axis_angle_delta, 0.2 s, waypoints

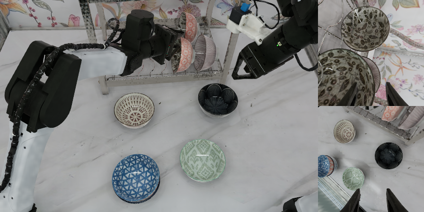R 295 -194 250, 22 38 -90, 59 -78 -19, 40. L 531 -71 135, 62 -71 -35, 25 -24 94, 44. Camera -123 -3 708, 58 -1 -81, -1 -100 0

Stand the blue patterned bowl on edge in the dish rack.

right position: 0.0 0.0 0.0; gripper: 4.0
left position: -0.3 1.0 0.1; rotation: 0.62 -0.09 0.78 0.6; gripper: 4.4
